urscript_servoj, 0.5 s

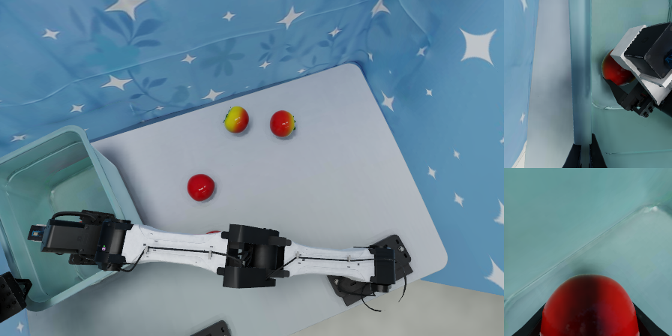R joints 60 158 144 -36 1 0, 341 353 35, 34 55 -76, 85 -52 0, 68. L joints 42 94 84 -71 13 36, 267 422 166, 26 -5 -96, 8 -99 8, 8. Camera 149 4 754, 24 -11 -96, -42 -91 0
servoj([1.0482, 2.7581, 2.5178, -0.6280, 0.0160, 0.0066]) # right
rq_move(72) # right
servoj([0.7413, 1.6360, 1.4661, -1.2408, 0.2214, 0.6283]) # left
rq_move(234) # left

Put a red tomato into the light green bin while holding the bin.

servoj([1.0471, 2.7749, 2.5225, -0.5961, 0.0157, 0.0156]) # right
rq_move(181) # right
servoj([0.7413, 1.6359, 1.4661, -1.2400, 0.2202, 0.6293]) # left
rq_move(255) # left
